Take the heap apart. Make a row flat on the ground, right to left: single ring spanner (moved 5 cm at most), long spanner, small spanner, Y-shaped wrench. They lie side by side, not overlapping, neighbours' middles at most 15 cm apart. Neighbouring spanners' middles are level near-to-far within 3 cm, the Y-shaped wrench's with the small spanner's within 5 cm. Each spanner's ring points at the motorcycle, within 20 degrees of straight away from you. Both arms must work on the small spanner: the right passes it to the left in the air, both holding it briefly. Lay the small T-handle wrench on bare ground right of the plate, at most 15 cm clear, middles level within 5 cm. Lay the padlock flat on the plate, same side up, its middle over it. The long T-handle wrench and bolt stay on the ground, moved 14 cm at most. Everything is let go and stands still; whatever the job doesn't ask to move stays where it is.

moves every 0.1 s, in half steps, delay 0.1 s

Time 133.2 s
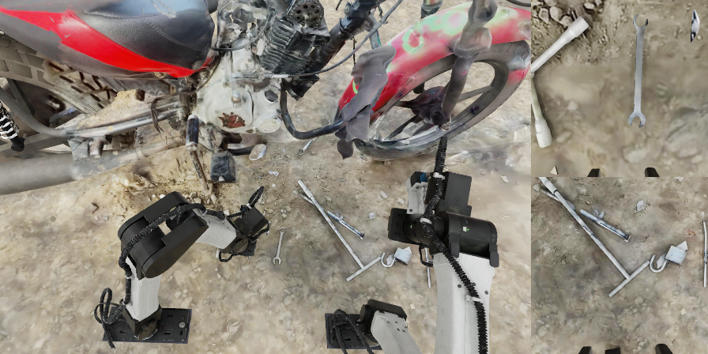C558 R581663321507589544599499484035 L485737334505596526599499484026

L487476465
L489482472
L493486478
L493486478
L494486481
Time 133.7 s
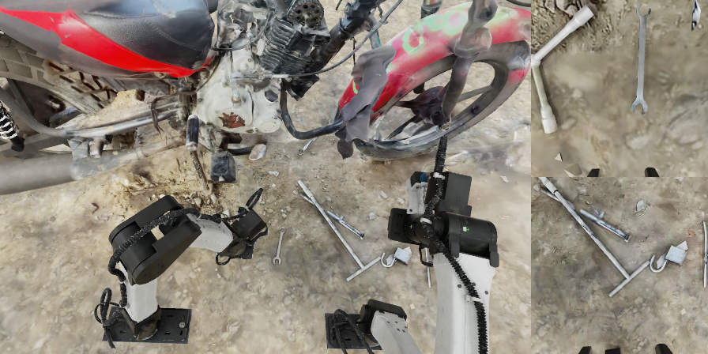C558 R581663321507589544599499484035 L484736332505596526599499484026

L494486481
L494486481
L494486481
L494486481
L495488483
L496494488
L496498492
L498500495
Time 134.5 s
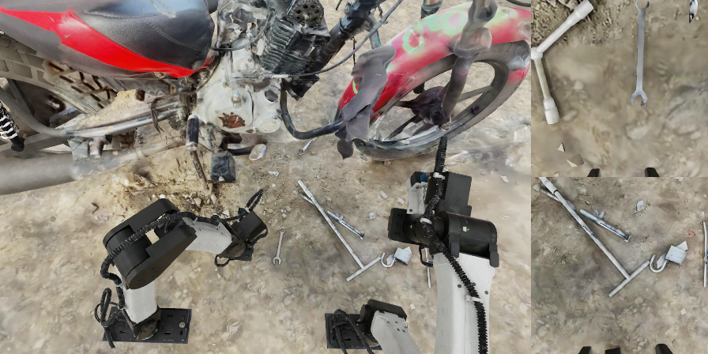C558 R581663321507589544599499484035 L484734330505597526599500484026

L499500497
hold
hold
hold
hold
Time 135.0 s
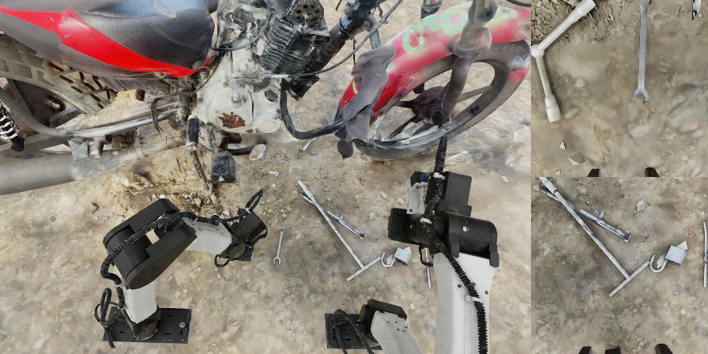C558 R581663321507589544599499484035 L484734330504597525599500484026

hold
hold
hold
hold
hold
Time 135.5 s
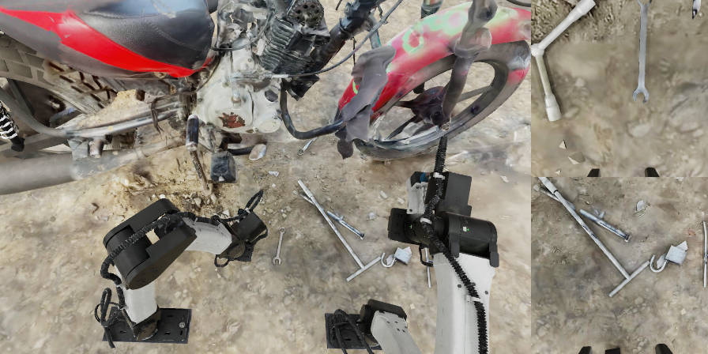C558 R581663321507589544599499484035 L484734329504597525599500484026

hold
hold
hold
hold
hold
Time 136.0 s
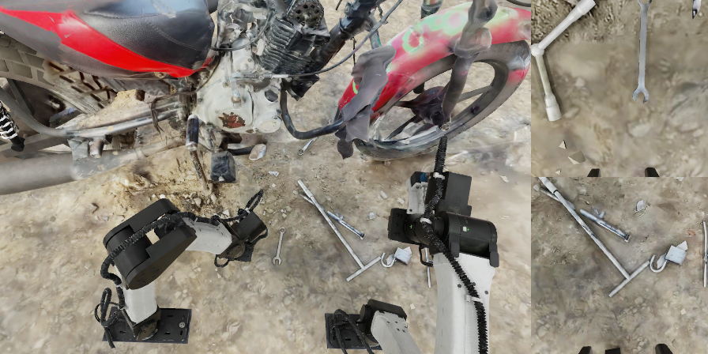C558 R581663321507589544599499484035 L484734329504597525599500484026

done
